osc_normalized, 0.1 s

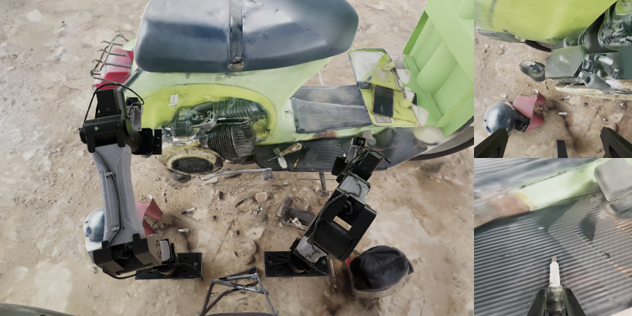R 333 -411 289, 74 -22 -64, -29 -96 -1, 19. L 277 258 491, 47 1 -88, 3 -100 0, 92. Camera -155 8 1142, 51 -2 -86, -2 -100 2

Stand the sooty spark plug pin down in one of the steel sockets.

[-0.042, 0.036, 0.020, -0.017, 0.015, 0.022, 1.00, 0.000, 0.000, 0.000, 0.000, 0.000, 0.000, -1.00]
